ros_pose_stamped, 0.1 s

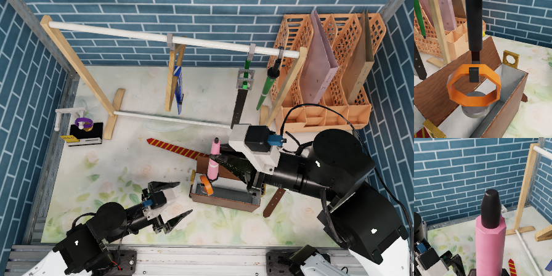R 202 -35 494, 31 93 -20, 95 -31 1, 14. L 163 47 255, 44 -86 -25, -89 -45 -1, 75. Camera 53 -17 922, 38 0 -92, 1 -100 0
right_pose: {position: {x: 0.2016, y: -0.0348, z: 0.4945}, orientation: {x: -0.626, y: -0.455, z: -0.516, w: 0.368}}
right_gripper: {position: 0.0137}
left_pose: {position: {x: 0.1630, y: 0.0474, z: 0.2549}, orientation: {x: 0.672, y: -0.415, z: 0.524, w: 0.319}}
left_gripper: {position: 0.0753}

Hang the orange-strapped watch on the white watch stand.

right_pose: {position: {x: 0.2048, y: -0.0333, z: 0.4889}, orientation: {x: -0.627, y: -0.460, z: -0.507, w: 0.371}}
right_gripper: {position: 0.0000}
left_pose: {position: {x: 0.1644, y: 0.0482, z: 0.2534}, orientation: {x: 0.672, y: -0.411, z: 0.527, w: 0.318}}
left_gripper: {position: 0.0762}
